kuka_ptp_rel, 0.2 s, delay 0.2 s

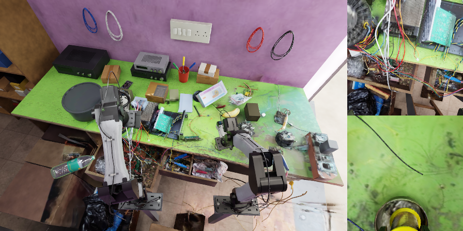R joints 8 88 46 -30 -2 -8, 306 -182 36, 31 8 -95, 28 -96 1, 31. L joints 14 78 99 -85 7 11, 274 278 302, 45 -1 -89, 2 -100 2, 92. Camera -157 48 983, 56 4 -82, 4 -100 -2

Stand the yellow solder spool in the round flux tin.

R: PTP_REL {A1 0.05, A2 -0.13, A3 0.33, A4 0.02, A5 0.11, A6 0.03}
R: GRIP(60.5)
L: PTP_REL {A1 -5.45, A2 -4.09, A3 -6.75, A4 4.93, A5 -0.94, A6 -2.82}
